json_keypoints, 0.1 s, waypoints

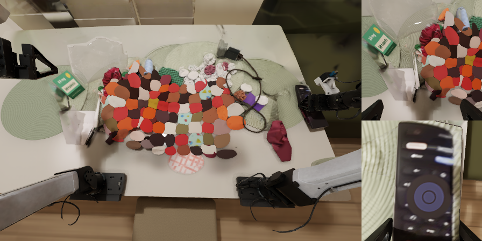R 341 -568 17, 33 2 -94, 5 -100 -1, 73. L 270 356 308, 46 1 -89, 0 -100 -2, 95. Camera 54 -8 559, 35 2 -94, 3 -100 -1
{"right": {"points": [301.5, -570.8, 130.4, 338.8, -521.4, 17.5, 343.2, -614.4, 16.6]}, "left": {"points": [214.4, 354.8, 414.9, 269.4, 299.0, 307.5, 269.9, 413.5, 309.2]}}

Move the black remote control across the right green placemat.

{"right": {"points": [301.4, -570.0, 170.3, 339.3, -525.8, 57.3, 342.7, -610.0, 56.9]}, "left": {"points": [214.4, 354.8, 414.9, 269.3, 298.9, 307.5, 269.8, 413.5, 309.2]}}
